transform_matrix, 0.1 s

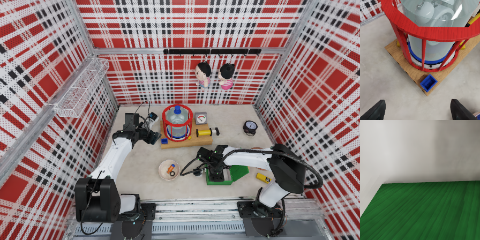R 155 -113 25, 0 -12 -99, 100 -4 0, 28. L 348 218 185, 59 -45 -67, -62 -78 -2, 79. Camera -140 91 837, 66 -2 -75, -2 -100 1
right matrix: 0.045 0.999 -0.002 0.155 0.992 -0.045 -0.118 -0.113 -0.118 0.003 -0.993 0.025; gripper: 0.028
left matrix: 0.516 -0.619 0.592 0.348 -0.422 -0.785 -0.454 0.218 0.746 -0.016 -0.666 0.185; gripper: 0.079

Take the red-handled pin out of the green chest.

right matrix: 0.040 0.999 -0.006 0.154 0.992 -0.040 -0.122 -0.115 -0.122 -0.001 -0.993 0.022
left matrix: 0.499 -0.626 0.600 0.341 -0.406 -0.780 -0.476 0.221 0.766 -0.006 -0.643 0.200
